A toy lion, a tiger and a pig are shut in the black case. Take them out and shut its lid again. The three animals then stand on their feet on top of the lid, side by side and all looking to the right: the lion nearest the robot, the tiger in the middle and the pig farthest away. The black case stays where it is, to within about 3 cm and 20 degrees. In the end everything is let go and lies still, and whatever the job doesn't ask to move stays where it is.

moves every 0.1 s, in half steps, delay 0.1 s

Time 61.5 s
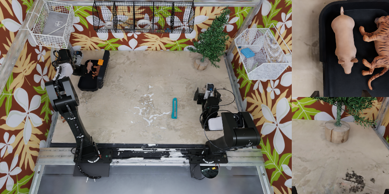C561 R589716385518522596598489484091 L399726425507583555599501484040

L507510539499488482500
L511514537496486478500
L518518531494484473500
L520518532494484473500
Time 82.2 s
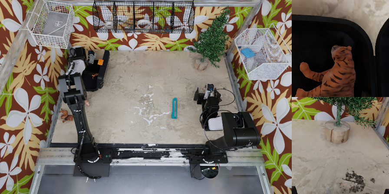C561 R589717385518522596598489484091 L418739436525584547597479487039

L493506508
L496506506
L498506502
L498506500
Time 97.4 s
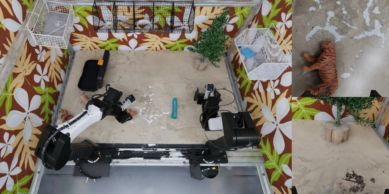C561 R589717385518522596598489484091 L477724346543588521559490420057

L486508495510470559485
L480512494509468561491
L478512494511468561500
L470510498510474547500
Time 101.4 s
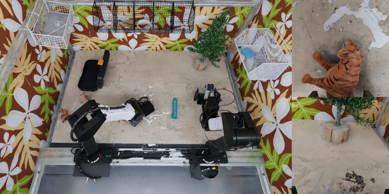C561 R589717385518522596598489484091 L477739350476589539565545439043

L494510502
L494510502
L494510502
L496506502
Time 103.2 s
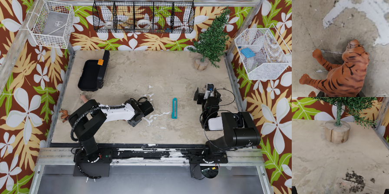C561 R589717385518522596598489484091 L475739350473589538563546437029

L508456503502500494490
L504472500
L504478500
L506480502
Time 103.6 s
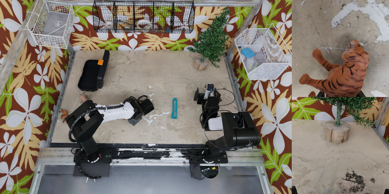C561 R589717385518522596598489484091 L475736350474589538563546437029

L508480503
L508480505
L508484505
L504492502
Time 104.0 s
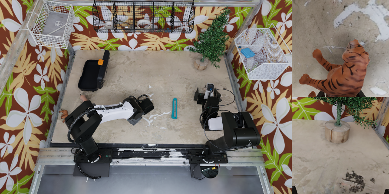C561 R589717385518522596598489484091 L476734351476589539564545438029

hold
hold
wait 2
L502496500493496487490
L502492498486490475490
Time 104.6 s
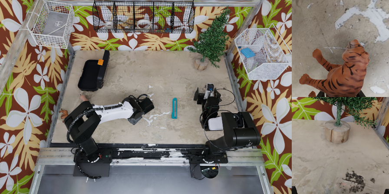C561 R589717385518522596598489484091 L476734351476589538565544438029

L502486498479486462490
L506486496477486458490
L511490491473488456490
L515496487471490456490
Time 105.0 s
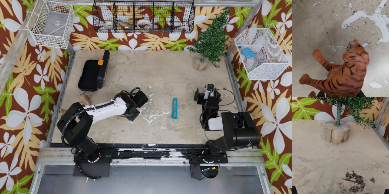C561 R589717385518522596598489484091 L475730352491596528578524442029

L515496485471490456490
L517496485471490454490
L517496483471490454490
L517496483470490452490
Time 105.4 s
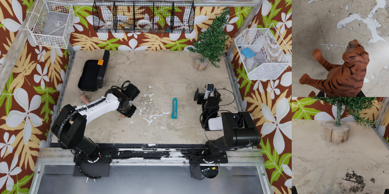C561 R589717385518522596598489484091 L475728352509598516585500448029

L517498481470490452490
L519498481470490450490
L521498482472492450490
L523494484474492448490
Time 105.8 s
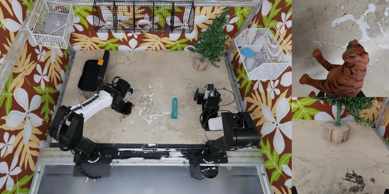C561 R589717385518522596598489484091 L474727351529596504588475459029

L523492486474492448490
L525490488474490446490
L525490488474490446490
L525494488474490446490
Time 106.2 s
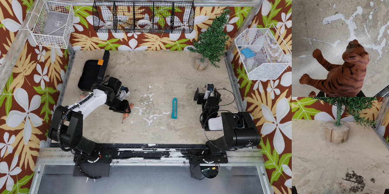C561 R589717385518522596598489484091 L475725351550587497583452471029

L525498488472490446490
L525500488472490446490
L523498488472490444490
L523496490472488444490
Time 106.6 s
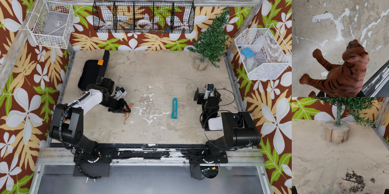C561 R589717385518522596598489484091 L475725351565575493573434483029

L521496492474488442490
L521498492474488442490
L519508493474488446490
L519516493478488450490
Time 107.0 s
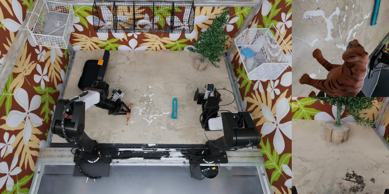C561 R589717385518522596598489484091 L476726350583556490556417499029

L516522495485492463490
L514522495492496471490
L512518499496498480490
L510518499497498484490
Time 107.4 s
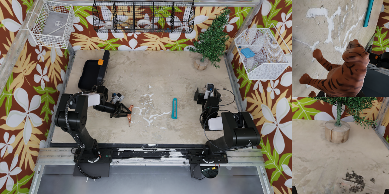C561 R589717385518522596598489484091 L477731351588546491546412504029

L506514494495498486490
L507514492495500488490
L507516490493500487490
L507518488493500489490
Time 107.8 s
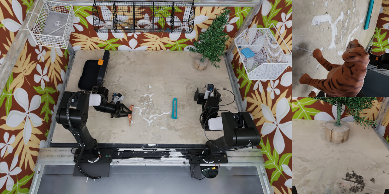C561 R589717385518522596598489484091 L477733351589545491546411504029

L505518488495500490490
L505512488495500490490
L505510488495500490490
L503510486495500492490
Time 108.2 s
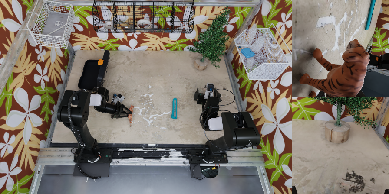C561 R589717385518522596598489484091 L478734351590544491544410504029

L503510486495500492490
L503510486492500493490
L503510486492500493490
L501510488494500496490
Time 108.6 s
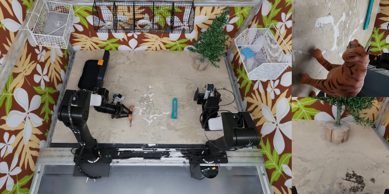C561 R589717385518522596598489484091 L478734351591541491542409505029

L501508490
L498508494
L498508494
L498508496
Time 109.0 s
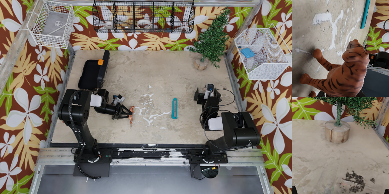C561 R589717385518522596598489484091 L478734350592539491539408506029

L498508496
L498508496
L498508496
L498508496
L498506496
L498506496
L500502498
L500500500500500500490
L500500500500500500526
L500500500500500500526
L500498500500500500519
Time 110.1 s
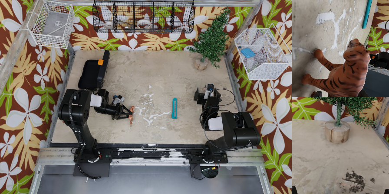C561 R589717385518522596598489484091 L478736350591540490541409506043

L504486506502500494500
L504486506502500494500
L504486506502500494500
L491480507502500494500
L479474508
L459464511504500494500
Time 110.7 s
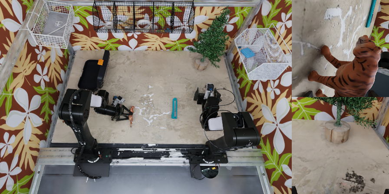C561 R589717385518522596598489484091 L477735350591541490542409507053

L449462508
L460468499
L450460492498504496500
L437448489496504498500
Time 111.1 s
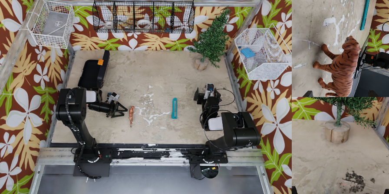C561 R589717385518522596598489484091 L469731352591540492540409505053

L448454492
L473470484494506498500
L496486474492508497500
L501492482492506497500
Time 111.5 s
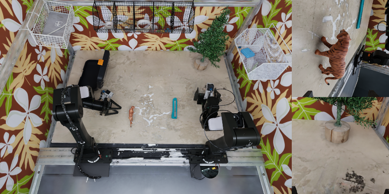C561 R589717385518522596598489484091 L462726353591540493540409505053

L501494492
L500494496
L500496498
hold
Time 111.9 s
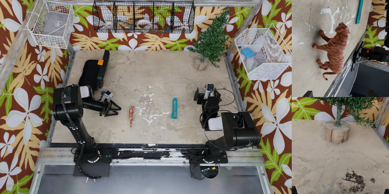C561 R589717385518522596598489484091 L462725352592539491540408506053

hold
hold
hold
L497498508505490510500
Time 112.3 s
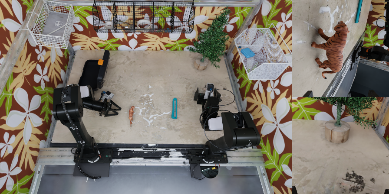C561 R589717385518522596598489484091 L463725352592539490539408506053

L493496514510480523500
L489494519516472533500
L488494529519468540500
L485500539519464540500
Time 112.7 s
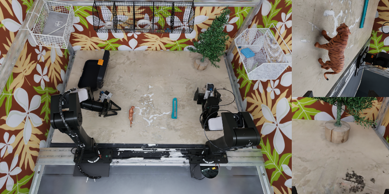C561 R589717385518522596598489484091 L462723352586550501550414504053

L485506543515462539500
L480504547515460539500
L480500553517458541500
L478498554519458542500
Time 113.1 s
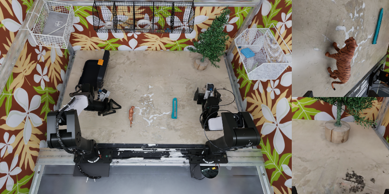C561 R589717385518522596598489484091 L461723355574566516565425508053

L476498556521456542500
L473496560523456540500
L473494562525454540500
L471488566527454540460
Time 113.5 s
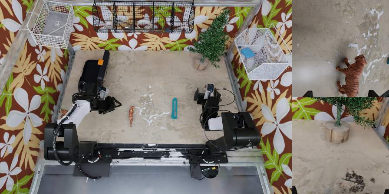C561 R589717385518522596598489484091 L459723360555578530578439513053

L471484568529454540460
L468480572529454540470
L468474578531452538492
L469466586535452539500
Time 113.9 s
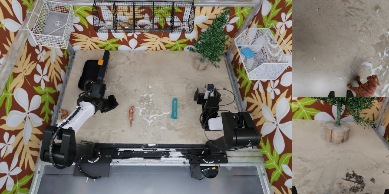C561 R589717385518522596598489484091 L458725363535585539587455520006

L469460594537452539500
L470458598539452537500
L468454598539452537500
L470452600541454537500
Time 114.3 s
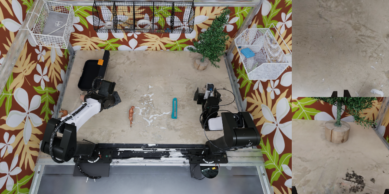C561 R589717385518522596598489484091 L456724371510586550591472530003

L472448602541454537500
L474448606541454537500
L474446608541454535500
L473444612541456535500
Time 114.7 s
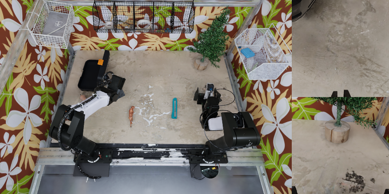C561 R589717385518522596598489484091 L454722385481579558590490543003

L473444612542458533500
L477448589536466527500
L479450585534470523500
L481452587530472522500
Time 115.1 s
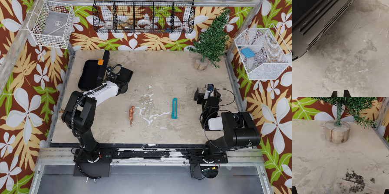C561 R589717385518522596598489484091 L452719399461569561584500554003

L485454595531472520500
L485462569525476516500
L482466555521480512500
L480466547519482510500
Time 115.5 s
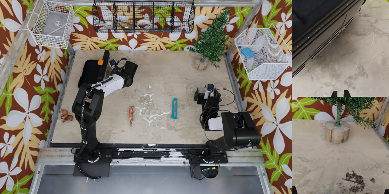C561 R589717385518522596598489484091 L453717410452562563581503558003

L482466553519484508500
L482472547517486507500
L483474539516488505500
L483476533514488505500
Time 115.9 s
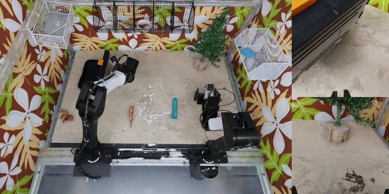C561 R589717385518522596598489484091 L453716416448558563579504562003

L484474531514490505500
L484476531514490505500
L484478529514490505500
L486478531514490505500
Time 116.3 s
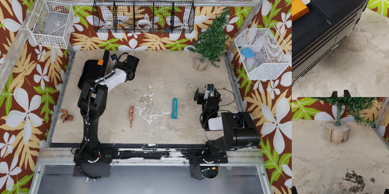C561 R589717385518522596598489484091 L453715419447558562578504563003

L486478525514490505500
L485478519514490505500
L483478513512492503500
L485478513514492503500
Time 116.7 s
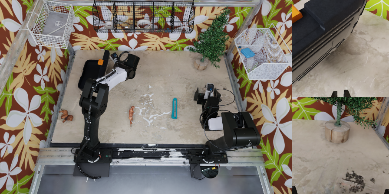C561 R589717385518522596598489484091 L453715421446557562577505563003

L485478513514492503500
L487478513514492503500
L489480513512494501500
L493484512510494499500
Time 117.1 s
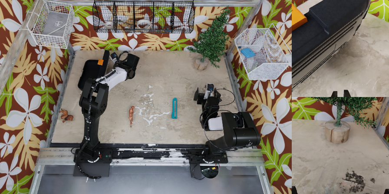C561 R589717385518522596598489484091 L451714421444555562576505565003

L497488508508496499500
L502494504
hold
L502504500
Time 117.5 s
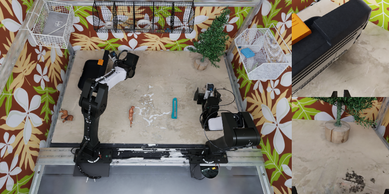C561 R589717385518522596598489484091 L450712423443552563575503566003

L502504498
L502504498
L502504498
L502504498
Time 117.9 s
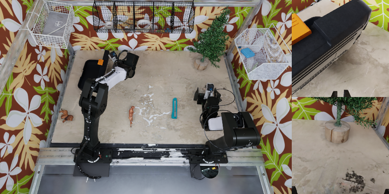C561 R589717385518522596598489484091 L450712423443552563575502566003

L502504498
L502504498
L502504498
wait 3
L478498502
L454492504
L439486505498502500500
L436476503498506498500
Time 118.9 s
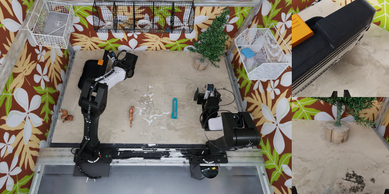C561 R589717385518522596598489484091 L446714423441553561574504568003

L450458504500510496500
L461444507504514494500
L463442509504514494500
L451448506502514496500
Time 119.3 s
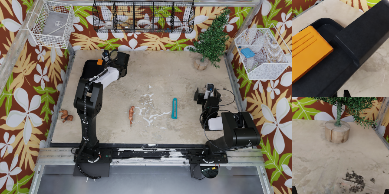C561 R589717385518522596598489484091 L440713423446557562577504564003

L441450506502512496500
L439454505502512496500
L433460505500514496500
L427466504498518496500
